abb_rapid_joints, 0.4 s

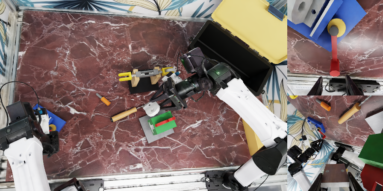R joints 32 114 100 -63 -53 62, 289 29 190, -31 76 -57, -53 -64 -56, 40. L joints 26 77 52 -70 -3 19, 160 393 87, -13 1 -99, 10 -99 -3, 38. Camera 153 197 857, 23 -18 -96, -4 -98 17
T_ROB_R: MoveAbsJ [31.6,113.7,100.1,-62.9,-53.3,61.8], vmax, fine, tool0;
T_ROB_R: g_MoveTo 40.0;
T_ROB_L: MoveAbsJ [25.9,76.7,51.7,-70.4,-3.3,18.6], vmax, fine, tool0;
T_ROB_L: g_MoveTo 38.0;

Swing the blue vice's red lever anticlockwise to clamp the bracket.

T_ROB_R: g_MoveTo 0.0;
T_ROB_L: MoveAbsJ [26.2,79.7,46.9,-63.8,-3.1,19.5], vmax, fine, tool0;
T_ROB_L: g_MoveTo 35.9;
